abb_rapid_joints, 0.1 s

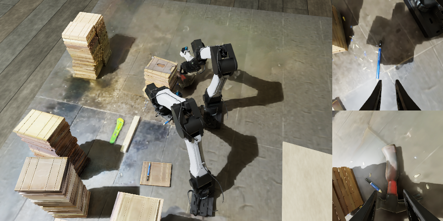R joints -63 78 38 -24 -20 -9, 184 -465 69, 50 -21 -84, -70 -67 -25, 54. L joints -50 115 86 -57 24 71, 199 -115 78, -27 -32 -91, -84 54 6, 27. Camera 55 705 1193, 13 -60 -79, -98 -20 0
T_ROB_R: MoveAbsJ [-63.2,77.6,37.7,-24.1,-20.4,-8.9], vmax, fine, tool0;
T_ROB_R: g_MoveTo 53.9;
T_ROB_L: MoveAbsJ [-50.1,114.6,86.2,-56.8,24.0,71.0], vmax, fine, tool0;
T_ROB_L: g_MoveTo 27.4;

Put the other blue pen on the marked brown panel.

T_ROB_R: g_MoveTo 53.8;
T_ROB_L: MoveAbsJ [-54.8,122.1,94.1,-55.0,19.0,70.3], vmax, fine, tool0;
T_ROB_L: g_MoveTo 28.5;
